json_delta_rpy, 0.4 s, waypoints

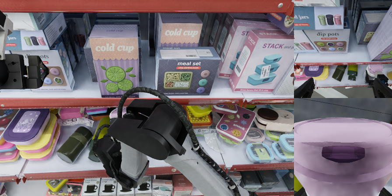R 348 70 179, 97 -6 -22, -2 -99 16, 81. L 269 271 514, 83 -1 -55, -1 -100 0, 93. Camera -86 3 757, 73 -3 -68, -3 -100 1

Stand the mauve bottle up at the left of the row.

{"right": {"position": {"x": -13.9, "y": 0.6, "z": 15.3}, "rotation": {"roll": 11.2, "pitch": -8.9, "yaw": -7.8}, "grip": 0.66}, "left": {"position": {"x": 0.0, "y": -0.1, "z": 0.2}}}
